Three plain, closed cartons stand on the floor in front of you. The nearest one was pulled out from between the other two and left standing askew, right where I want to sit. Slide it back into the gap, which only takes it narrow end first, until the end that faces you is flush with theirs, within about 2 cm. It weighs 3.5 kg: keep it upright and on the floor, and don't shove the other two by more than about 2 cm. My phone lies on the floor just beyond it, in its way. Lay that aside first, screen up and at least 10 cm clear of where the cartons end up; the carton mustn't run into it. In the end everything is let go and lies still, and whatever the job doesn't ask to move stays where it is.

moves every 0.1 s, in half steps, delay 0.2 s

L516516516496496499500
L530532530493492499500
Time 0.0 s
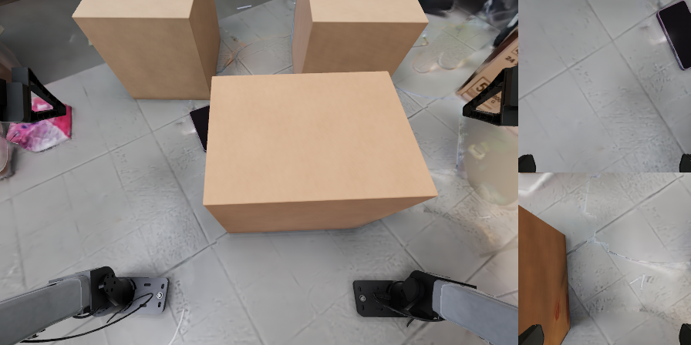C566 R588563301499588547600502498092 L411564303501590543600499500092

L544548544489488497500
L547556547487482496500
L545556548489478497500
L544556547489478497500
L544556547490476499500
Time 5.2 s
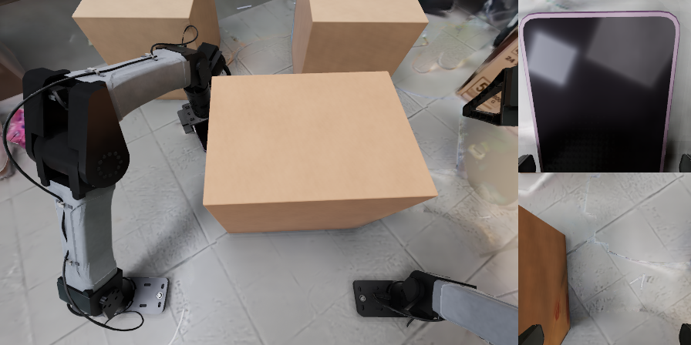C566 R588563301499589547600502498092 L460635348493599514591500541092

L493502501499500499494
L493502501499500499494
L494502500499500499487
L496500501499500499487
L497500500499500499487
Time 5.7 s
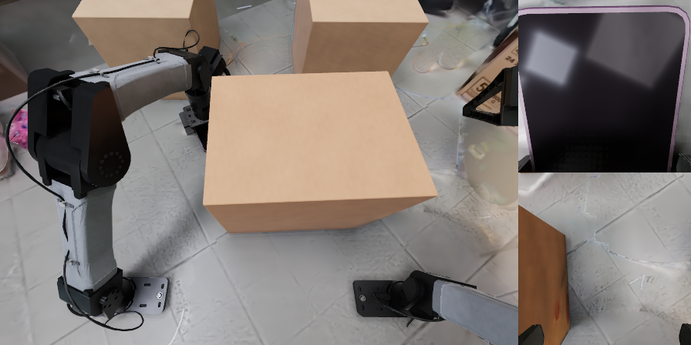C566 R588563301499589547600502498092 L460636348493599514591501541083

L499500499499500499487
L500500500499500499494
L500500500499500499494
L500500500499500499494
L500500500500500500504
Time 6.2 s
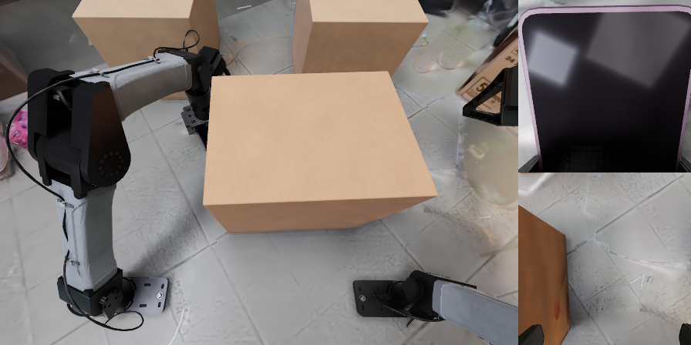C566 R588563301499589547600502498092 L460636348493599514591501541077

L500488500
L500476500
L499448501
L500418503
L504422516507500496500
L510436527514500494500
L508450523511500494500
L507454518510500496500
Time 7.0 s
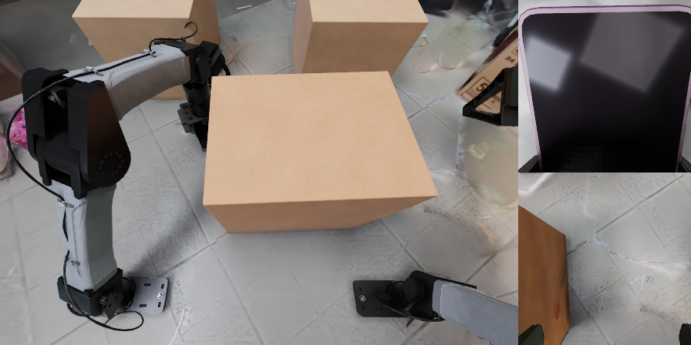C566 R588563301499589547600502498092 L459631345491599509591504541077

L507456521511500494500
L507460518511500494500
L506466514508500497500
L503470508506500497500
L503474508506500497500
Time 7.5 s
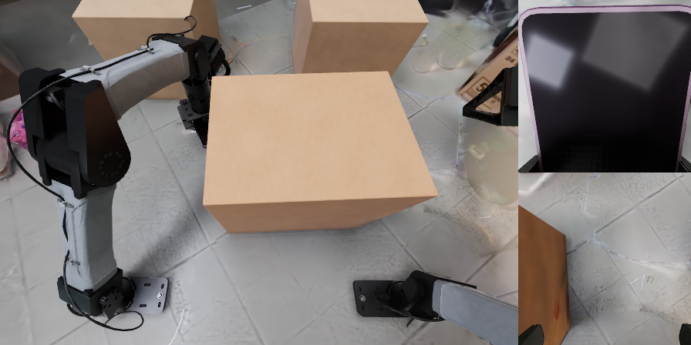C566 R588563301499589547600502498092 L459629347492599511591503541077

L501482504
L501486501
L500486503
L501488501
L500492500
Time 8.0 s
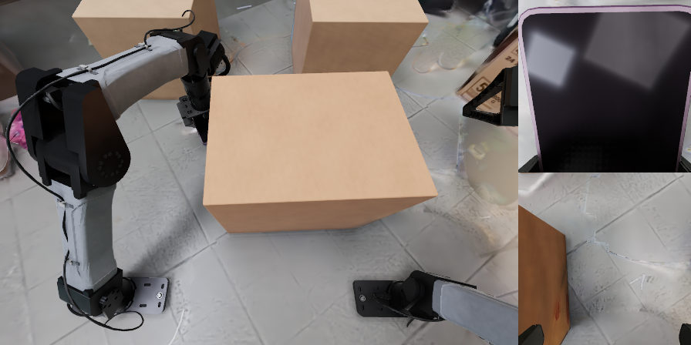C566 R588563301499589547600502498092 L460627348493599512591501541077

L500496500
hold
hold
hold
L472502489
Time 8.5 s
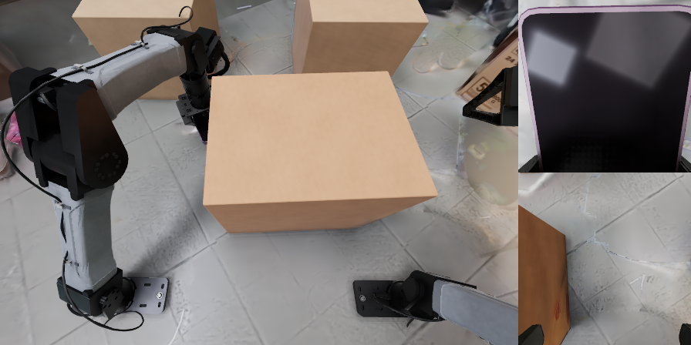C566 R588563301499589547600502498092 L460626348494599513591500541077

L445500476
L421502460
L412508457
L417516453494504503500
L441522460494506503500
L442522459493506501500
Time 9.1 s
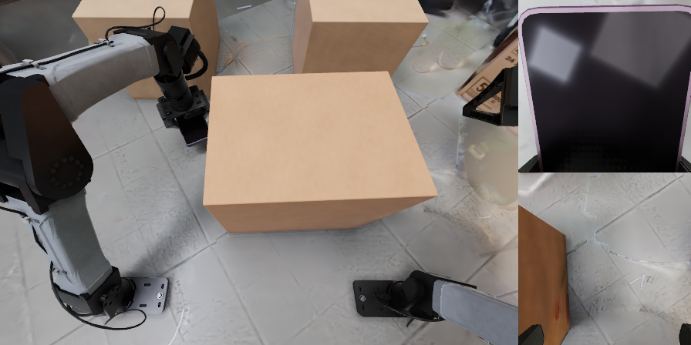C566 R588563301499589547600502498092 L446623343494599515590499544077

L438522457493506501500
L424520452493506501500
L438520463496506501500
L441520460494508500500
L439522456494508500500
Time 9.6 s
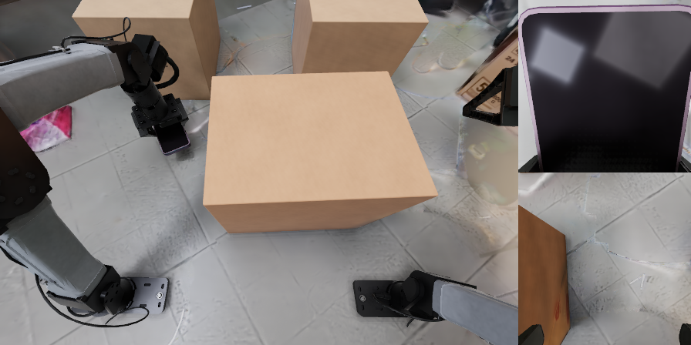C566 R588563301499589547600502498092 L431623336493599514590499544077

L429524449493506501500
L442522459494506500500
L445524459494506500500
L444528455494508500500
L436528450494508500500
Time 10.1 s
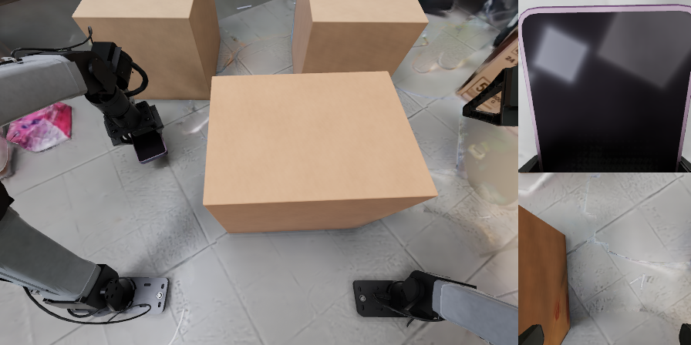C566 R588563301499589547600502498092 L419622330493599515590499544077

L445526456494508500500
L468540467494508500500
L484554476494508500500
L493562476492506497500
L494558475490504499500
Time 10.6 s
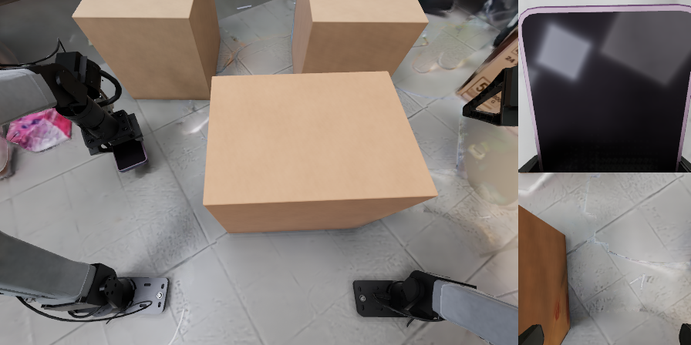C566 R588563301499589547600502498092 L408624325492598517590500543077

L494556477490504499500
L497552477489504497500
L499554479489504497500
L501556479489502497500
L504560479489502497500
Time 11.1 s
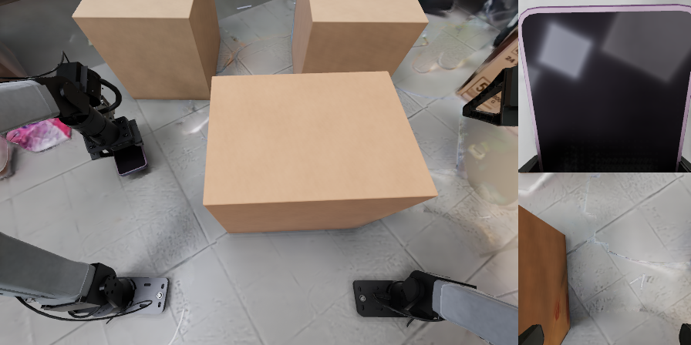C566 R588563301499589547600502498092 L406628324492598518591499542077

L506564477486502497500
L506560477486502497500
L506556475484502496500
L506552475484502496500
L506550477486502497500
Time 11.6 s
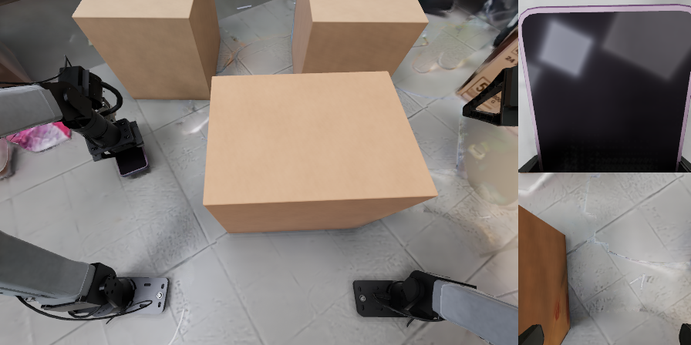C566 R588563301499589547600502498092 L406630324492598519591499542077

L504550476486502497500
L504550476486502497500
L504542479487502496500
L503522489494500497500
L501506499
hold
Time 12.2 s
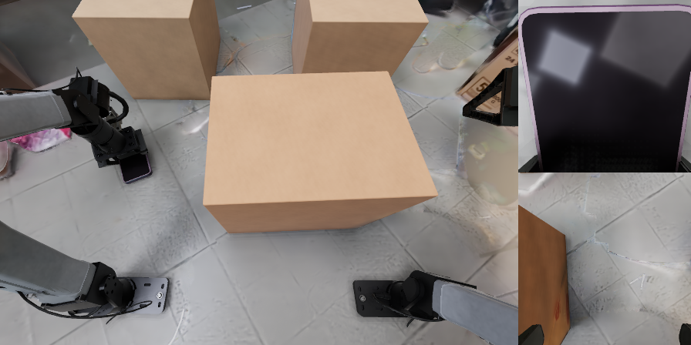C566 R588563301499589547600502498092 L406636321494599513591500541077

hold
hold
R490502487500504500493 L501500499500500500516
R482504473500510503493 L501500499500500500516
R476502462500516503489 L500484497500500500510
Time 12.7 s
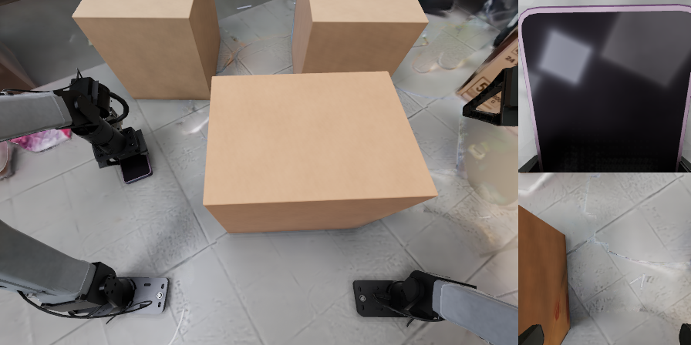C566 R588563301499589546600503498091 L406636322494599513591500541080

R473496456503520503492 L500468497
R473498445506526503485 L500438500
R476504436507530504489 L499408510
R479506433507534504484 L508388528511504494494
R482504433507536507488 L521382535514506486494
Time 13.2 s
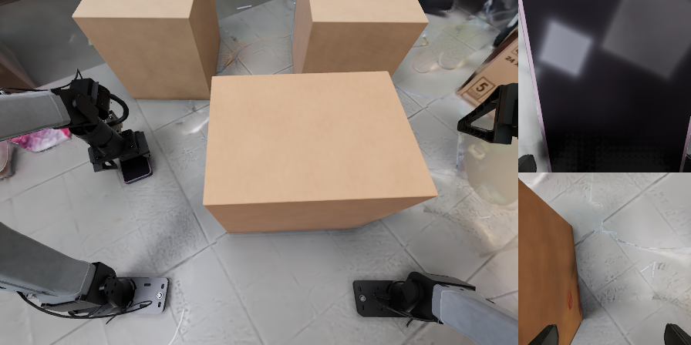C566 R581565292500589546599505490068 L407632318495600507591502541092

R486510438507538510483 L545412537513512473487
R489514441508538511488 L565440540513516462487
R490516442510536513483 L583458541511520455487
R492518443510536513488 L595466541509522452487
R499512462507530510494 L572478530506518463487
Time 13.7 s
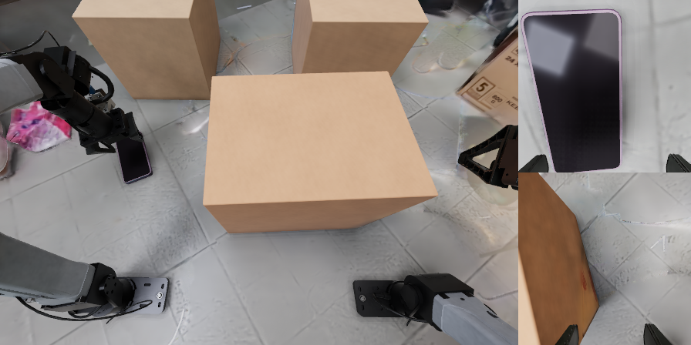C566 R575567279502586550596512475039 L414618323512599513592485537072

R501518465507528513487 L579482528506520463487
R499524462507528516487 L589478530504522459487
R499520470506520511494 L573480526504520467487
R496522470506522514491 L578478524504520465487
R493532467506522517491 L582476526503522460487
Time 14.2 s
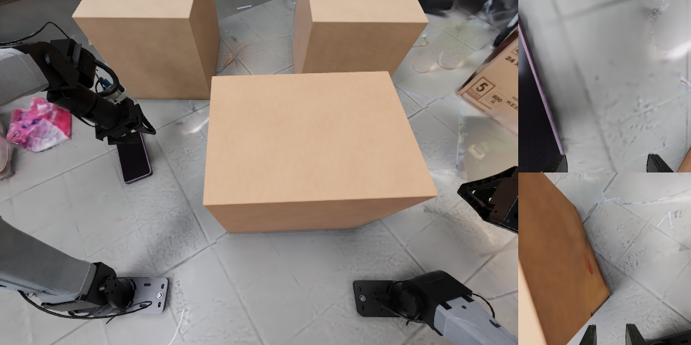C566 R572572270500584554591522465021 L427616328536593512589462527047

R489544463504522521492 L590476528504526453487
R490548465503524525500 L595476527503526449487
R487554473501526527500 L590474523504526448487
R484556479501526527500 L589470524506526446487
R479556490503526528500 L588466523507524445488
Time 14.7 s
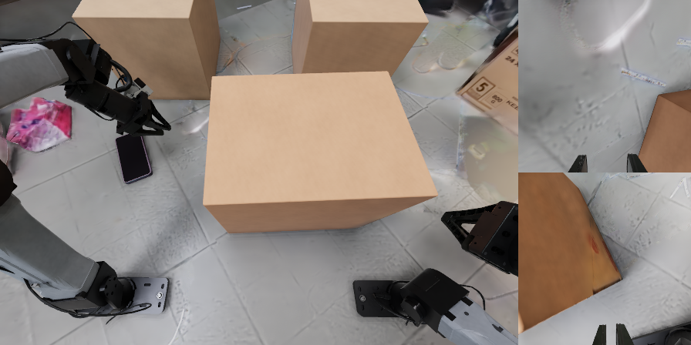C566 R568580263493584553586532461008 L438615331556582507580443519024

R477554497504528530500 L586466524509524443492
R475552506507530527500 L590464523509522443500
R470548513510530527500 L595464524510522442500
R470538521513532524500 L602462520509522443500
R474532525514532523500 L607462517509522446500
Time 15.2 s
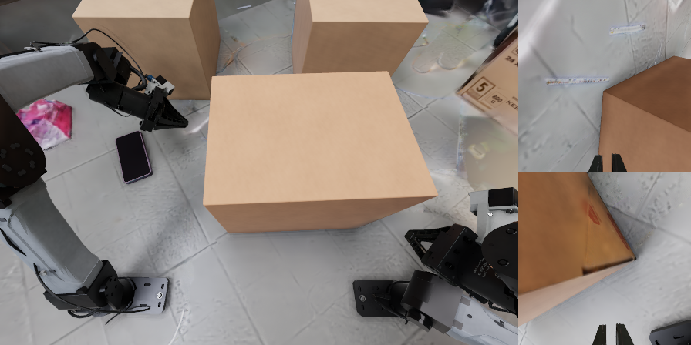C566 R561594260483584552578544456008 L452613335580561499560421510007

R483520523513528518500 L589464513507516456500
R493512521511524514500 L585466506506516463500
R496502518511518511500 L579468503506514469500
R496500516511514509500 L576472503507514473500
R497498514511510506500 L568476500503512477500
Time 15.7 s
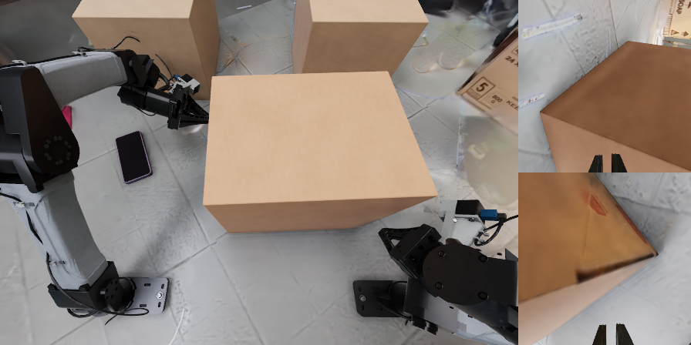C566 R555601262480580557566554448008 L469610336592537490538407502007

R497498514511510506500 L557480500500510480500
R500496511510508504500 L538482504499506484500
R499496513508506503500 L534484503499506487500
R499496513510506504500 L533484501499506490500
R499498513508506503500 L534486500499506490500
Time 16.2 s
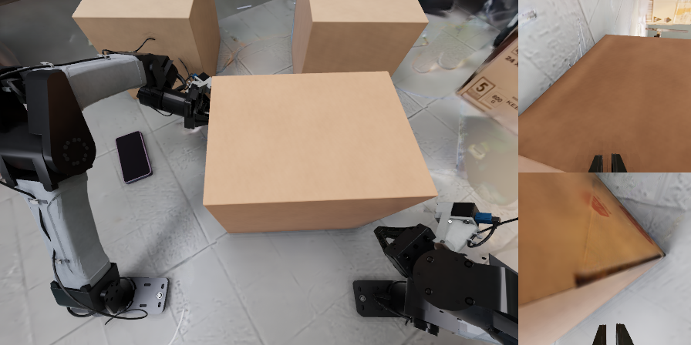C566 R554602263480578560563557447008 L477608335594530485530405498007

R500498511508508503500 L535488499499506490500
R497496511508506503500 L534490500499506490500
R497496511508506503500 L533490499497506492500
R497496511508506503500 L531490500497504492500
R500496511507506501500 L525488503499504493500
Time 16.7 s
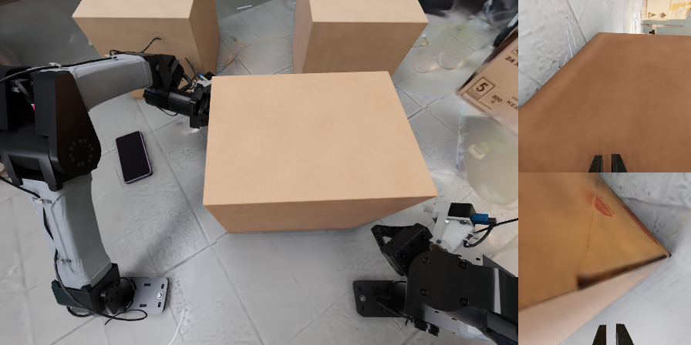C566 R553603264479576561561559447008 L481608335595527483527404497007

R501496510507504501500 L520490500497502494500
R503496508506504500500 L516490499497502494500
R503496508507504499500 L516490499496502496500
R503496508506504500500 L514490497494502494500
R501496507506504500500 L514490497496504496500
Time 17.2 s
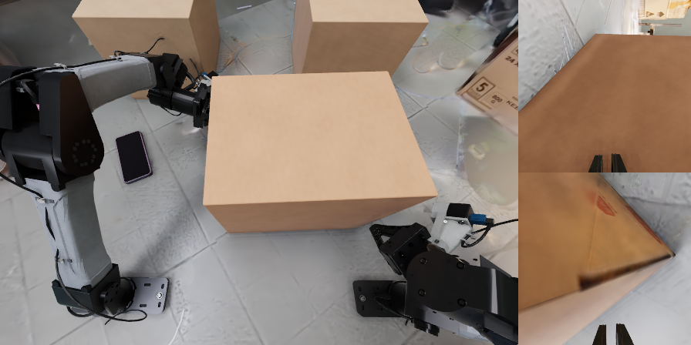C566 R553603264479576562560560447008 L483608335595526483526404496007

R501498504 L511492497496502496500
L508496503
hold
hold
hold
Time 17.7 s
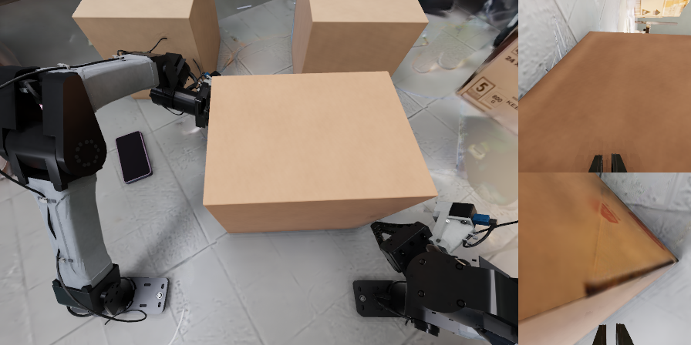C566 R553602265481574565559562448008 L485606335595524481524403498007

hold
hold
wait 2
R499500510 L499498490
R494500520 L496498482
R499498524 L496498473
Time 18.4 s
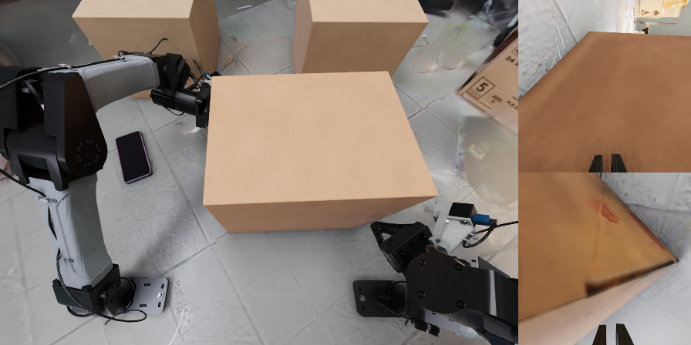C566 R553602266480573565559562448008 L485607335595524481524403498007

R500502523499494493500 L494494466
R506494525506498492500 L497482469500502500500
R511488528513502490500 L499474473501502501500
R515482535518508490500 L500474475501502501500
R520476542521514490500 L501476470
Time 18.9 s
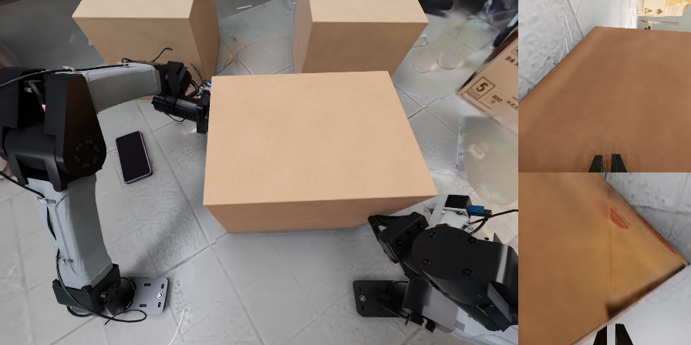C566 R552602269479574564557562447007 L484610333595524481524403500007

R524474550521514493500 L496476467504504501500
R527474555520512494500 L493478465506506503500
R525472559518504496500 L489478463511506503500
R520474557516496496500 L486478463520508503500
R514474559514488497500 L480480460523508503500
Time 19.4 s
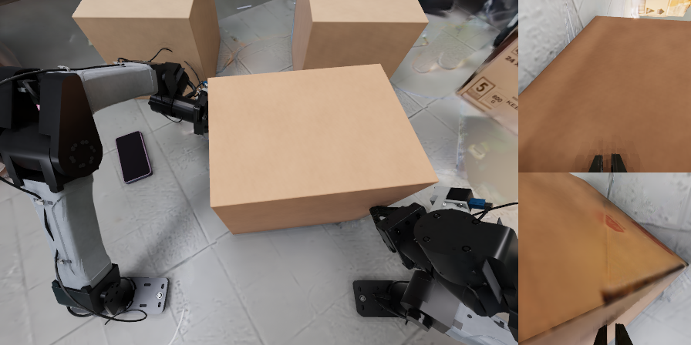C566 R554602274484572568555563446007 L483610331595525481525403501007

R510472561514482497500 L476480459525508503500
R503474568514476497500 L470482456530510504500
R494474571516470499500 L466484452530510504500
R487474575514466500500 L465486448533510504500
R480472576516462501500 L465488445534510506500
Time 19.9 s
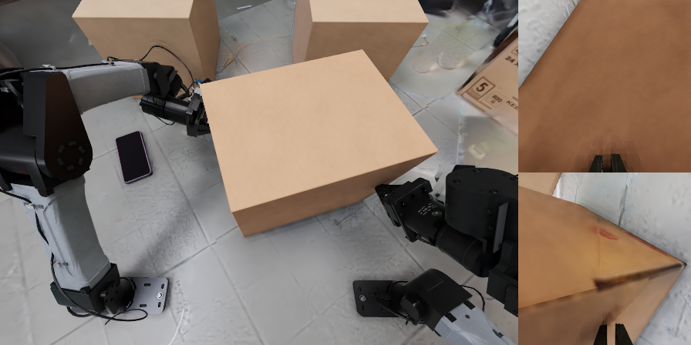C566 R559601287484569571556565449007 L478609328594528481526404488007

R470472578517460503500 L466488441533510507500
R464468578518458504500 L466490441531510509500
R456466578517456506500 L469490438530510507500
R450462578518454507500 L472492435530510507500
R443458579520454509500 L475492432530510507500
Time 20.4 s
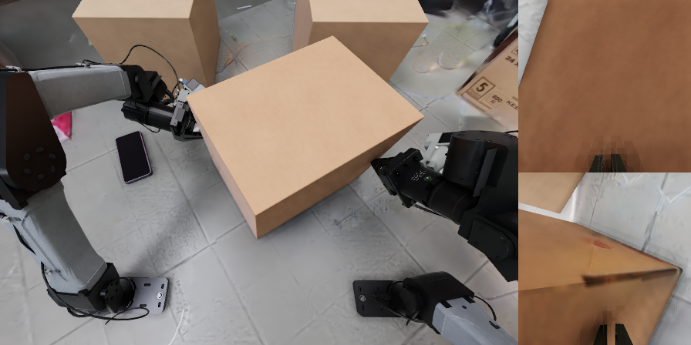C566 R560603302477567571563565458007 L471608322593532485527408470007

R438454576523452509500 L475494432530510507500
R431450575523450509500 L477494432530510507500
R425450572523448509500 L480494432528508506500
R415448571524446510500 L483494429528508506500
R409446568525444511500 L485494428527508504500
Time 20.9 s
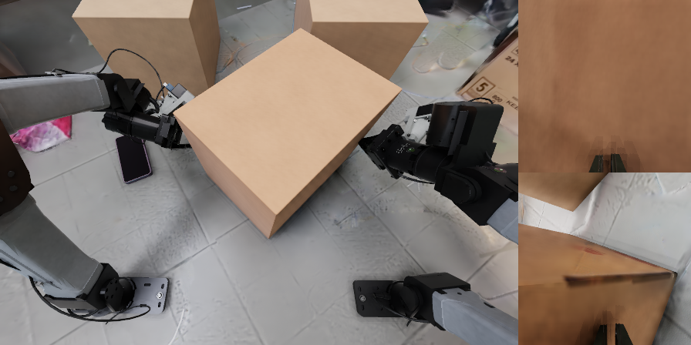C566 R557605317468566568570565470007 L465607313592537490528416454007

R401444565527442513500 L487494428524508504500
R394442561530440513500 L490496428525506503500
R385442555530440513500 L493496428524506501500
R377440549530436513500 L494494426523506503500
R371440544530434513500 L497494429521504501500
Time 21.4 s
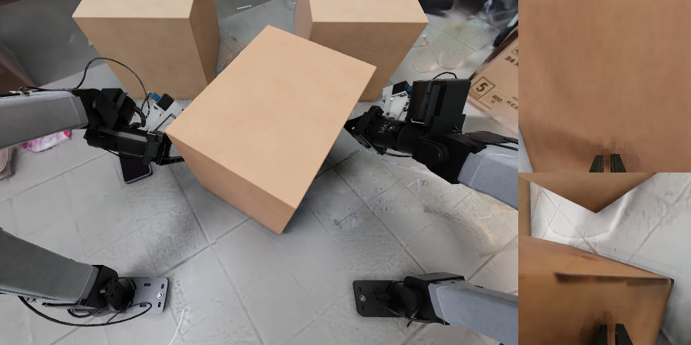C566 R550607331458562566576564488007 L461606304591541496530427439007

R367440537530432513500 L500494432521504501500
R364440525530432516500 L502494434518504501500
R363440518530432516500 L504496436517504500500
R364440508527432516500 L506496441516504499500
R364442500525434517500 L507496442514504497500
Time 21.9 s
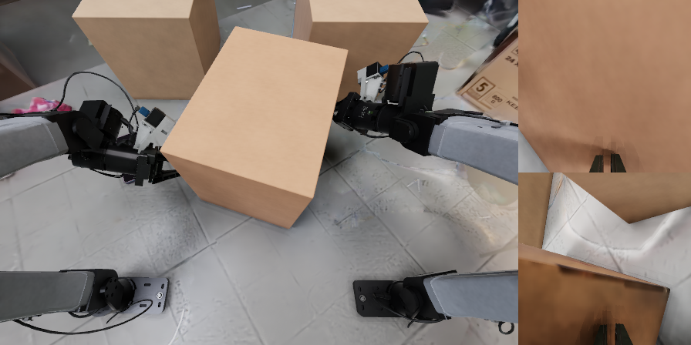C566 R540607342448558563578562508007 L460605295589545501533437430007

R366442493525434517500 L509496446513502496500
R370442488524436518500 L509496449511502497500
R381442480520442520500 L509496458504502496500
R384444474517444520500 L510496462501504496500
R387444472517444520500 L511498463503504494500
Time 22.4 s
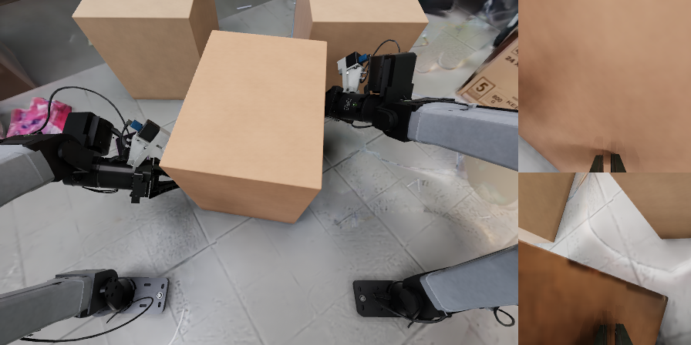C566 R532607347441554560578558524007 L460605289588546507534445424007

R385444473517444520500 L511498463503504494500
R388444470514446520500 L511498466501504496500
R391444467514448520500 L511498466500504494500
R390444466514448520500 L511498466501502496500
R387444466514446520500 L513498465
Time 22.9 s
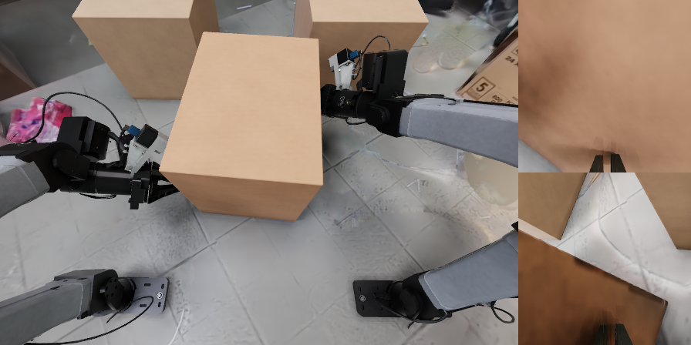C566 R529607349438553558577557530007 L460605287588547508535448422006

R388446464513448521500 L511500466500504494500
R394446462511450523500 L511500469497504494500
R400446459510452521500 L511500472497504494500
R401446457508452520500 L510500473497504494500
R404446457508454520500 L510500473497504494500
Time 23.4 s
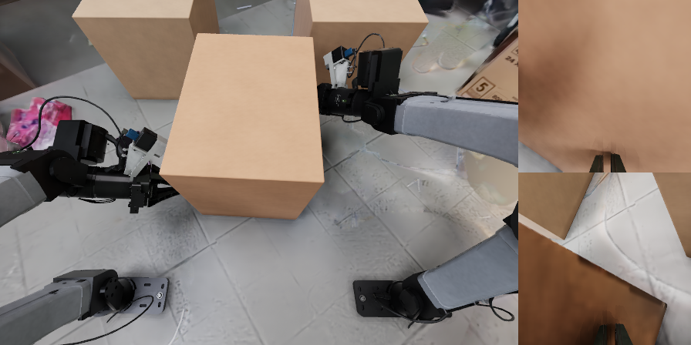C566 R527607350436551557576556534007 L460604286588547510535450421007

R404446457507454521500 L510500476497504494500
R405446456507454521500 L510500479497504494500
R405446456507454521500 L510500479497504494500
R405446456507454521500 L510500479497504494500
R400444462510454521500 L510498482500504494500
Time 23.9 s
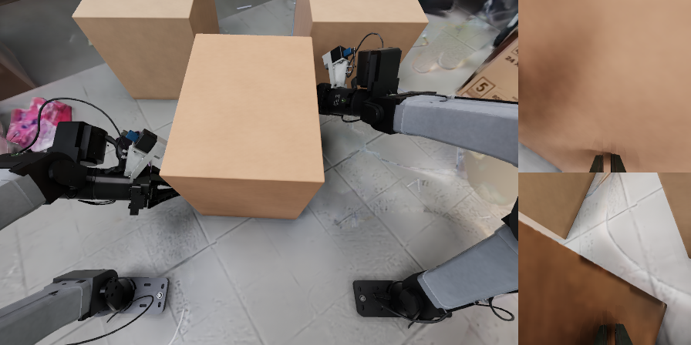C566 R527607350436551557576555535007 L460604285588547510535450421006

R395442466513456521500 L510496482501504493500
R393440469511456520500 L511496483501504493500
R391440470510456521500 L513494484501504493500
R395440469508456520500 L511494486500504494500
R398440463508456520500 L510494487500504494500
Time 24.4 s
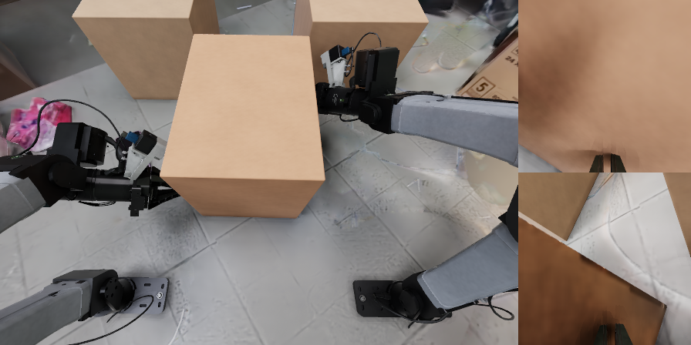C566 R525607351435550557575555536007 L460604285588547510535451420007

R428456470504468516500 L497498477504500499500
R455472477501480510500 L486500466507496504500
R455472477501480510500 L487502467506496503500
R480484472501490504500 L483504466511494506500
R507496467500498497500 L477510466514492509500
